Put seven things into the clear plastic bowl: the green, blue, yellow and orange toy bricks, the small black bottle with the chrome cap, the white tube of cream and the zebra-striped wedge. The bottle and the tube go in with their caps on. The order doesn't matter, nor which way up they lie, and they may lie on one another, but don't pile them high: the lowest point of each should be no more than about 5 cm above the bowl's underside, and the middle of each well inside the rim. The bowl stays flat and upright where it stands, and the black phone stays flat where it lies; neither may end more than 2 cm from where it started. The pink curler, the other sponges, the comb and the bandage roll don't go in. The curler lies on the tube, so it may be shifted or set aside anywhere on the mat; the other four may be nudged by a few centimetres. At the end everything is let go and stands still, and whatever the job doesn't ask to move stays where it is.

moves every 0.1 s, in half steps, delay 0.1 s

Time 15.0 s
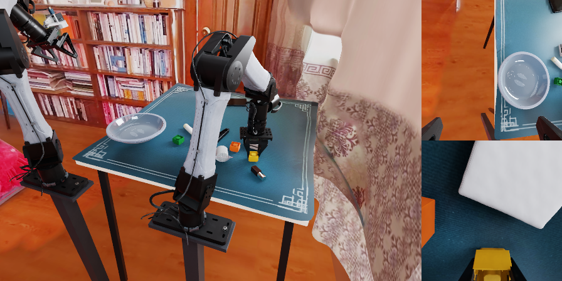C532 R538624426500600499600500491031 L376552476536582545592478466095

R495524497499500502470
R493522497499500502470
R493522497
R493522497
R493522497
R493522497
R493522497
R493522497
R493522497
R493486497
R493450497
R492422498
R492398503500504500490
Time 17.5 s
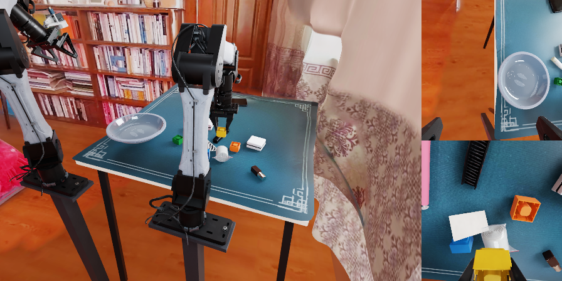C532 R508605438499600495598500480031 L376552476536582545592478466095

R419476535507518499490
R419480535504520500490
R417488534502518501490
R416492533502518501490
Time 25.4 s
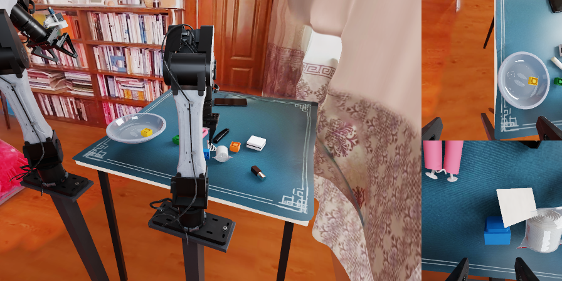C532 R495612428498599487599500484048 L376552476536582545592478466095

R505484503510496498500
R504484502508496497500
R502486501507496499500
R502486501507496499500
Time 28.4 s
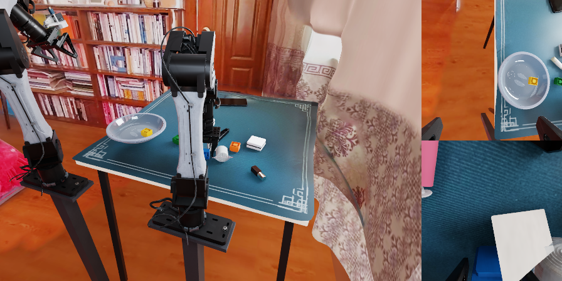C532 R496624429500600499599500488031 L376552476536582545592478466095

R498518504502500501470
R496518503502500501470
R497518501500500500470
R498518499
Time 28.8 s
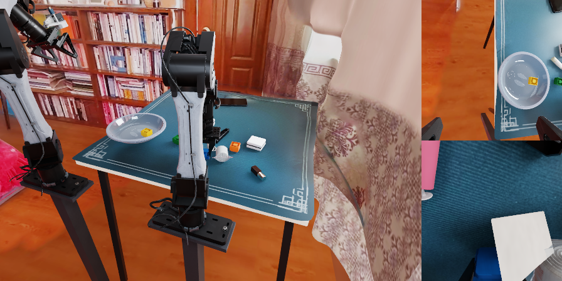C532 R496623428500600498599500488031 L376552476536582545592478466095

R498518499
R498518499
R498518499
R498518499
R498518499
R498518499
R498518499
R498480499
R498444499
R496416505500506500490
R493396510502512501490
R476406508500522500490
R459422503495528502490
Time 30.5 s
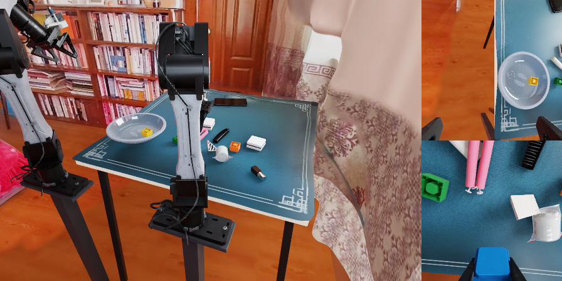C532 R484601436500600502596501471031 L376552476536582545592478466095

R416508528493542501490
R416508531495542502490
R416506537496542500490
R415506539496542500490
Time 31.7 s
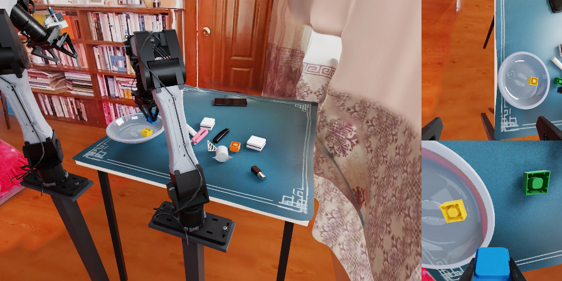C532 R443600454499600502571503429031 L376552476536582545592478466095

R415528524492538498490
R416538522492536498490
R443538508493528497490
R452554504492528498490
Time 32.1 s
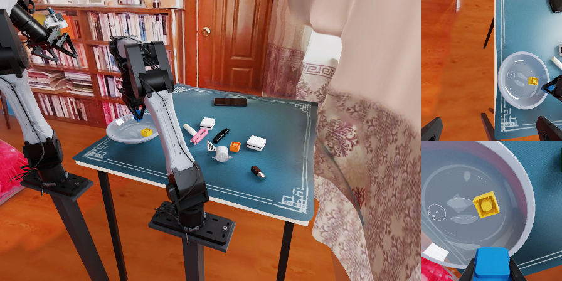C532 R431603459498600503560503420031 L376552476536582545592478466095

R458570504494530499490
R463562507496524500490
R468572507500520500490
R476574504500514500490
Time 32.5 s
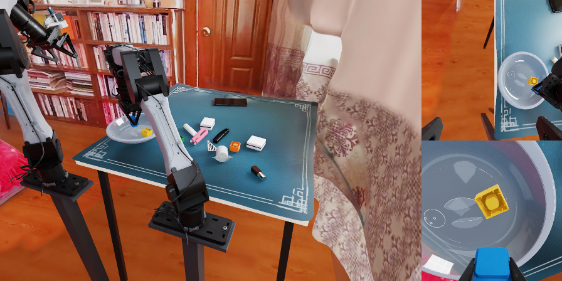C532 R428609459499600501552502415031 L376552476536582545592478466095

R483578503500514500490
R484552506502510501490
R486544507504506502490
R488542503
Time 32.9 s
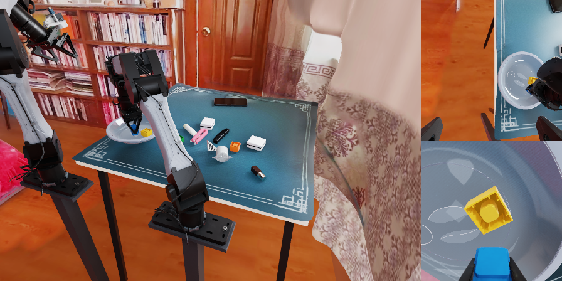C532 R428618459499600501548501412031 L376552476536582545592478466095

R492544498498502499490
R491536500
R490528502
R495534497
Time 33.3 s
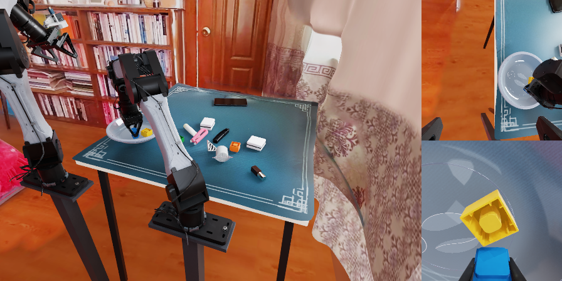C532 R428621459499600501548501412031 L376552476536582545592478466095

R498536495496504498490
R500534496
R499530497
R499528497
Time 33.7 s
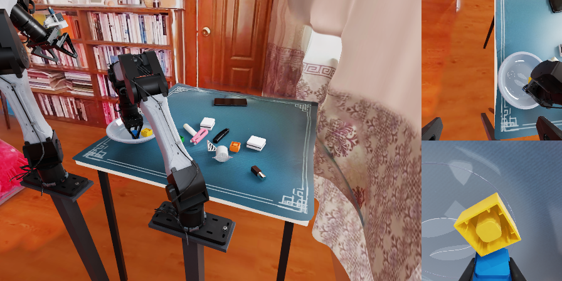C532 R428623459500600500548501412031 L376552476536582545592478466095

R498528495
R498528495
R498526495
R500526496495504497490
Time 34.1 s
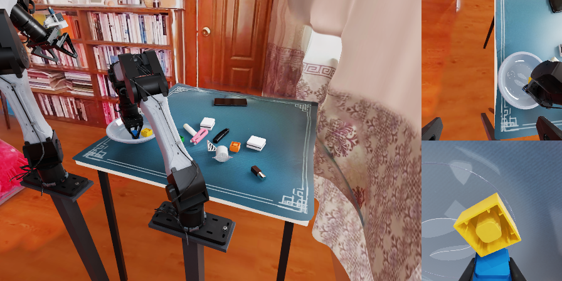C532 R428623459499600501548501412031 L376552476536582545592478466095

R498526495495504497490
R498526495
R498526495
R498526495495504497490
R498526495
R499514497496502498514
R499500497496502498511
R499472497496502498510
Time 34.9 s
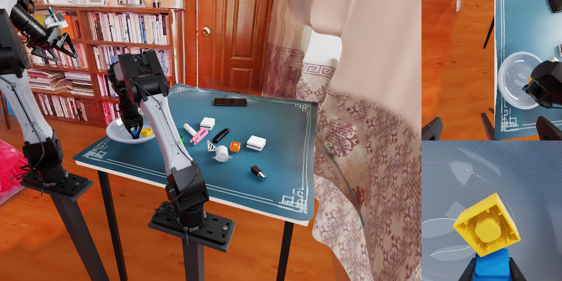C532 R428622459499600501547501412041 L376552476536582545592478466095

R497446496
R503428495496496498500
R511426485493492497500
R534438470489482495500
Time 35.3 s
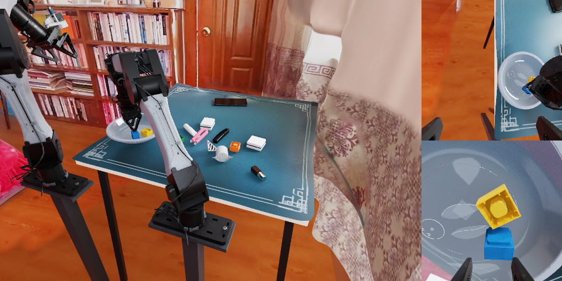C532 R427610460498600503548504413041 L376552476536582545592478466095

R550448460489474495500
R572460452489468495500
R582456455496466500500
R582458459501464503500
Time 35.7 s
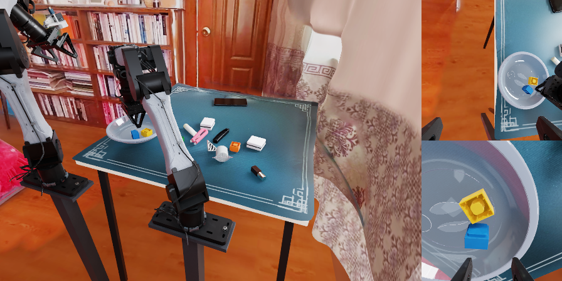C532 R437607454501600496558496418041 L376552476536582545592478466095

R576468466505462504500
R569482471505460507500
R568490473505458507500
R569490476505458507500
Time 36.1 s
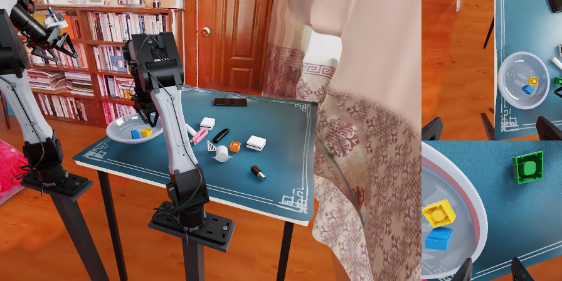C532 R451604446501600494570495428041 L376552476536582545592478466095

R568488477507458508500
R568486477508458506500
R568488475508458506500
R568490473508458506500
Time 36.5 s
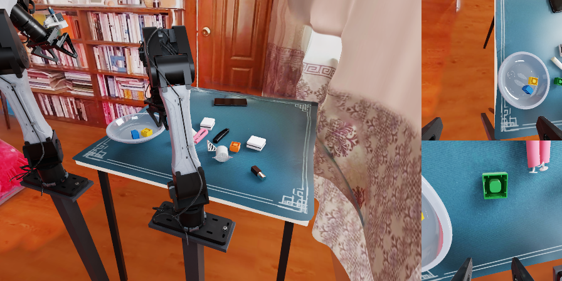C532 R464604441500600494581496441041 L376552476536582545592478466095

R570492474506458505500
R573492473506458505500
R570492474506456505500
R572494470506456505500
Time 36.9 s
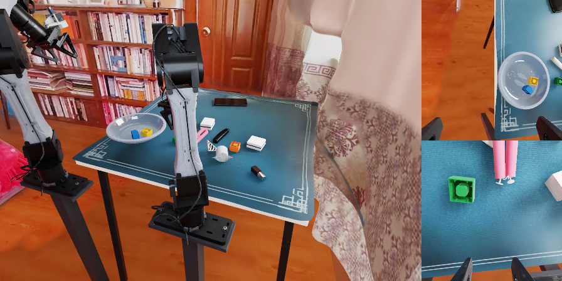C532 R478603435499600494590498457041 L376552476536582545592478466095

R569494471506456505500
R570494469505456507500
R569494471506456505500
R572496470505454504500
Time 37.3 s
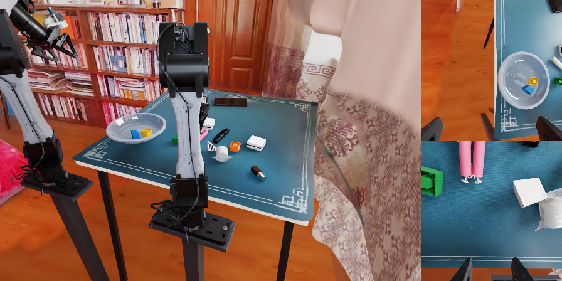C532 R492603429498600494596500472041 L376552476536582545592478466095

R570496469505454504500
R571496467505454504500
R572496466505454504500
R570496465505454504500
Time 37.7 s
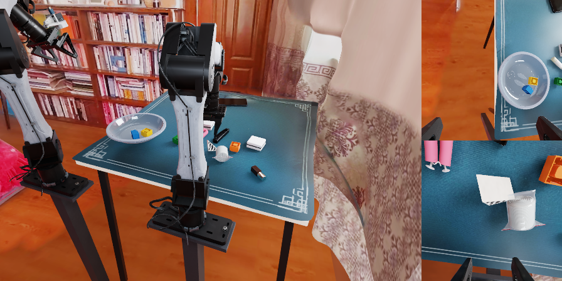C532 R503603424497600494599502486041 L376552476536582545592478466095

R570496465503454504500
R569498462503452504500
R570498460501452503500
R571498459501452503500
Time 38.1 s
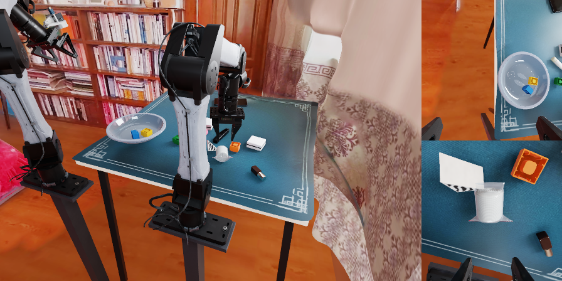C532 R518603418496600495600504504041 L376552476536582545592478466095

R570498460501452503500
R569504462500452504500
R568508464500454504500
R546508478500462504500
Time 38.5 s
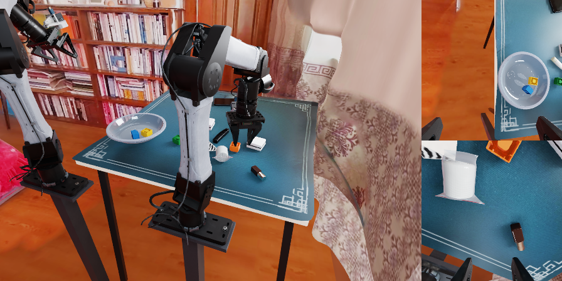C532 R528603411496600494598505519041 L376552476536582545592478466095

R542516487501464503500
R538518494504468502500
R539522497504472502500
R533520496504478502500
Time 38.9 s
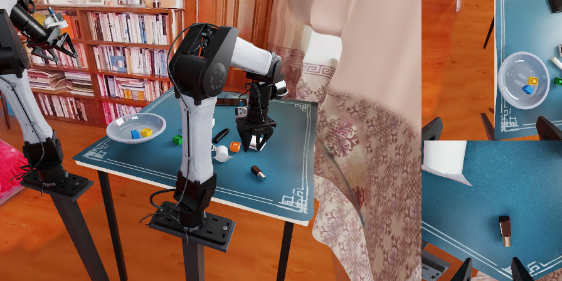C532 R534605408495600494594507532041 L376552476536582545592478466095

R522524500502480501500
R513526502502482501500
R508528502501484503500
R505530498500488504500
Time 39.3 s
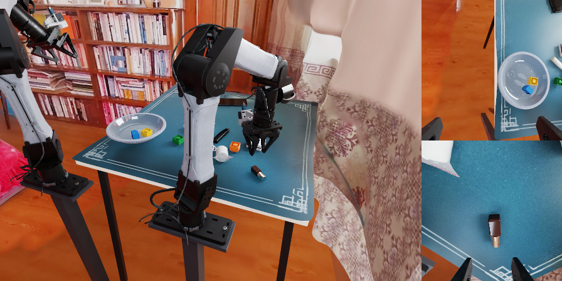C532 R537608408496600494592506539041 L376552476536582545592478466095

R505528498500490504500
R505528498498490504500
R503528499498490504500
R500524500499492502500
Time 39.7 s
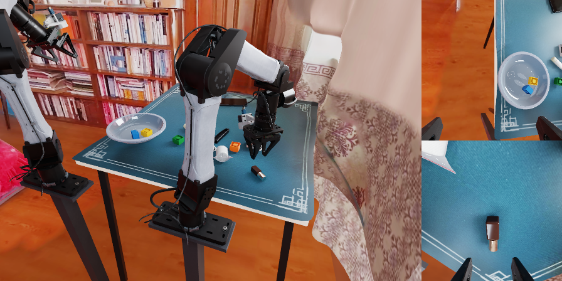C532 R538611407496600494590507543041 L376552476536582545592478466095

R500518500501494503500
R500512500
R500508500
R498508499
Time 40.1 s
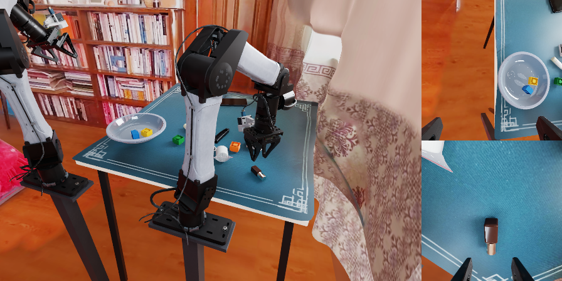C532 R539612407496600494589506545041 L376552476536582545592478466095

R496508500
R496508500
R496508500
R496508500
R496508500
R496508500
R496508500
R497506501
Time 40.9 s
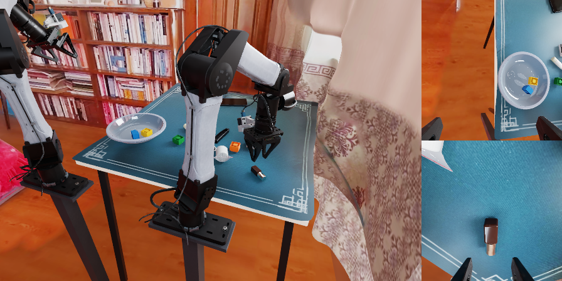C532 R538613407495600494589507545041 L376552476536582545592478466095

hold
hold
hold
R496524503503498499495
R496542505504496495495
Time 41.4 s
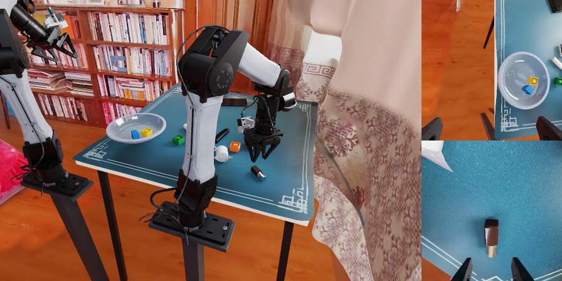C532 R538615407495600494589507546038 L376552476536582545592478466095

R495544506504496495500
R503538512508496493500
R512530517510496489500
R508530515509496491500
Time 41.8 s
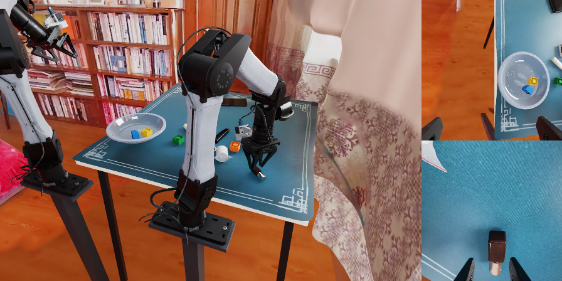C532 R537621406496600495588506546037 L376552476536582545592478466095

R507520512508496493500
R507514512508496493500
R506514512505498494500
R504512511504498495500
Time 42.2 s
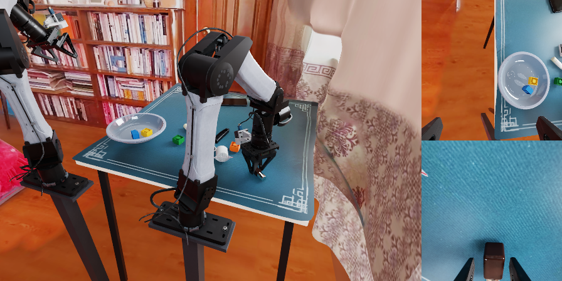C532 R537624406499600497588502547037 L376552476536582545592478466095

R503512508504498497463
R503514504501500498463
R500516500500500500483
R498514499500500500483
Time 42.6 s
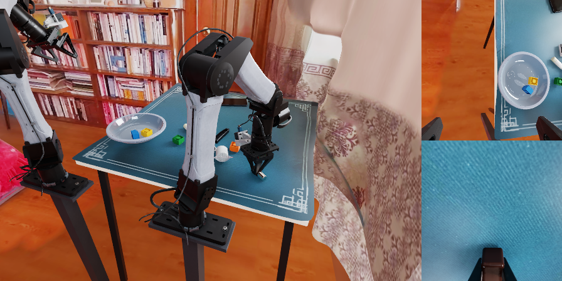C532 R538625407500600498588501548018 L376552476536582545592478466095

R497514501500498500483
R497514501
R497514501
R497514501
R497514501
R497514501
R497514501
R497514501
R497514501
R497478501
R497442501
R496414503500500500490
R499390506
R485386513505504498490
R465394512504506502490
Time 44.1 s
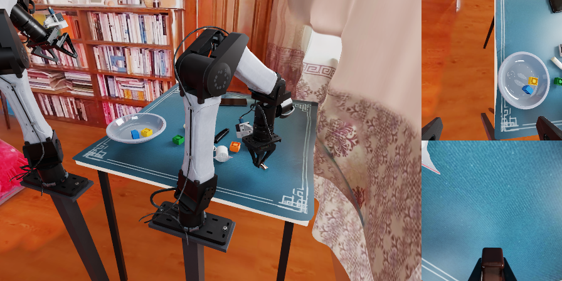C532 R539614408500600499588500548018 L376552476536582545592478466095

R440416523501508503490
R425432533500508504490
R417450540503510504490
R419460543504514502490
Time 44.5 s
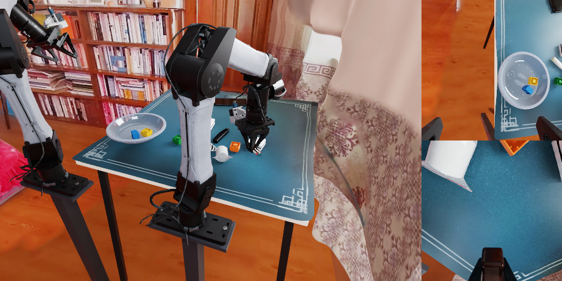C532 R530605413498600498588502548018 L376552476536582545592478466095

R422468547506516501490
R425472551509516500490
R426472553510516498490
R427472556510518498490
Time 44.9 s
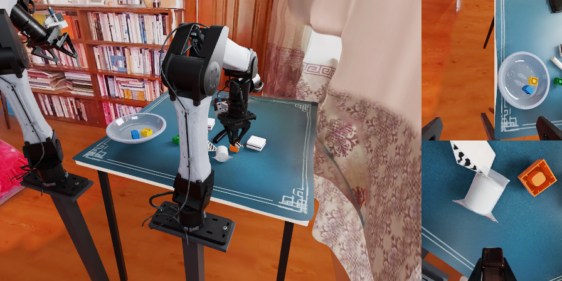C532 R517604420497600498589504546018 L376552476536582545592478466095

R427472560512518499490
R427476560512518499490
R427482560509518500490
R428486563508518502490
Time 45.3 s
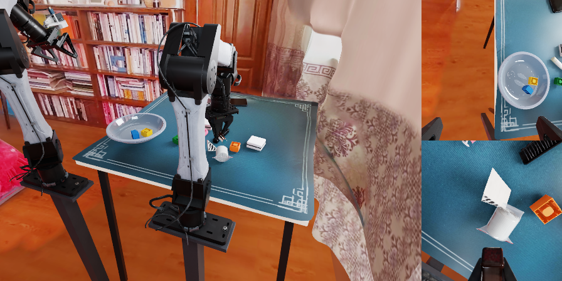C532 R504603427497600500590502544018 L376552476536582545592478466095

R429486566511518501490
R428484567511518501490
R426484567511516501490
R425484568513516502490
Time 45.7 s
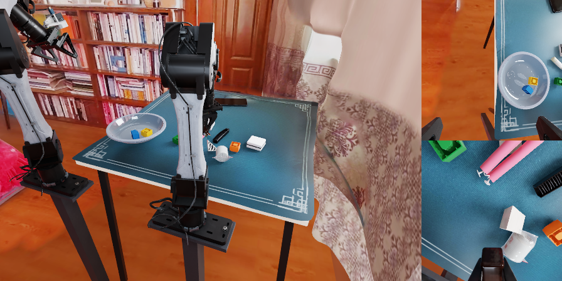C532 R491603436497600501592502540018 L376552476536582545592478466095

R424486566513516502490
R424484566513516502490
R421484568512516503490
R421484568512516503490
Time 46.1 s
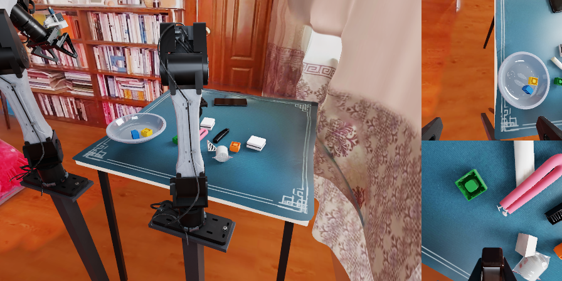C532 R479603445496600503593502536018 L376552476536582545592478466095

R422484567510514503490
R421484564510514503490
R421484562510514503490
R421486558508514502490
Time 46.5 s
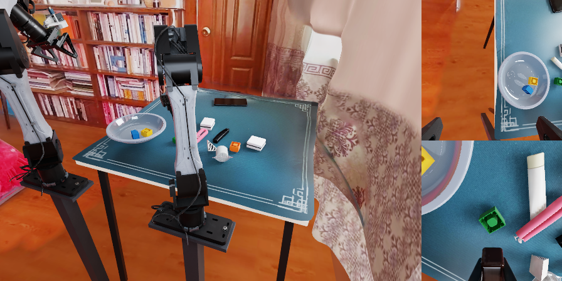C532 R468603453495600506594502534018 L376552476536582545592478466095

R420486555508514502490
R421486553506514501490
R422486551506512501490
R424486552506512501490
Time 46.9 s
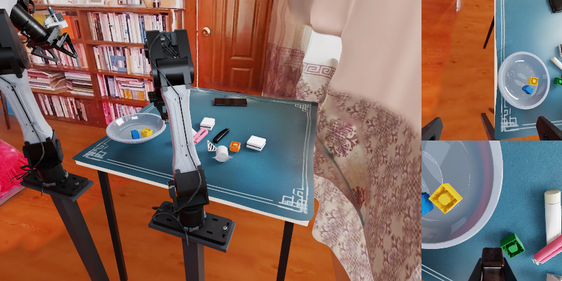C532 R456603462494599508595503530018 L376552476536582545592478466095

R425488551506512501490
R426488549504512500490
R424492548504512500490
R425494546504512500490
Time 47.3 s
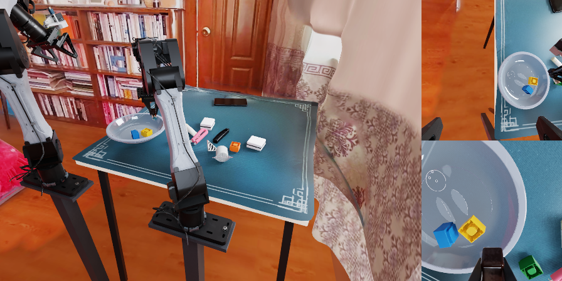C532 R443603471492599511596505527018 L376552476536582545592478466095

R427504541510512503490
R429512537513512504490
R449508522513510502490
R451520532514510502490
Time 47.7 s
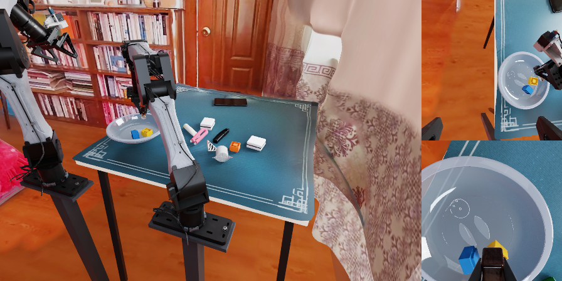C532 R433607476490599513597506525018 L376552476536582545592478466095

R453536537514508502490
R462528537514508502490
R472540531511506501490
R482536524509506500490
